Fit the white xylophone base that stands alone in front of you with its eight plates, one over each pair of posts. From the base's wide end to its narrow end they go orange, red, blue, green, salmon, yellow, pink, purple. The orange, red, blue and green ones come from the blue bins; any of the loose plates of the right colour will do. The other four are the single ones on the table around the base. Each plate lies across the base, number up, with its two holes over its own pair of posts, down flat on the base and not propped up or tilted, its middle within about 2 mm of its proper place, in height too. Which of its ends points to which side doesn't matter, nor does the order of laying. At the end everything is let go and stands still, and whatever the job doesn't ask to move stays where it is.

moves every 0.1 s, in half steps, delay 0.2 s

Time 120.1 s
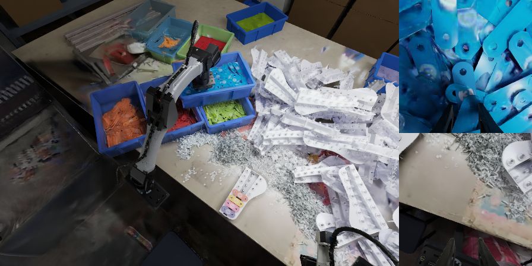C560 R582671240510592539597500474029 L501670412501595532596491525030

L503510498497500500492
L503510498497500500492
L503508498497500500495
L503508498497502500495
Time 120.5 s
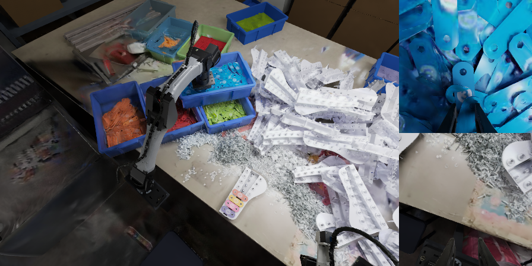C560 R582671240510592539597500474029 L501670412500595533596491526023

L503508498497502500506
L503510498
L503510498
L503512498
L500500500500500500500
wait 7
L500496500
L500492500503500500500
L502478499507502502500
L503464500512502503500
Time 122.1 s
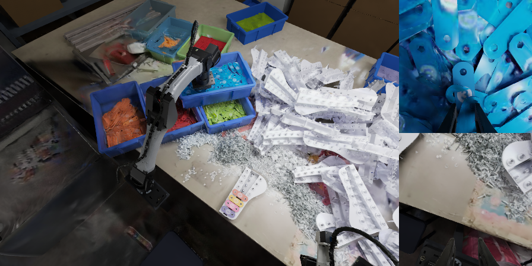C560 R582671240510592539597500474029 L501670412500595532596491526023

L505436496524506505500
L504410492533508508500
L512382479546514508500
L516366468553520508500
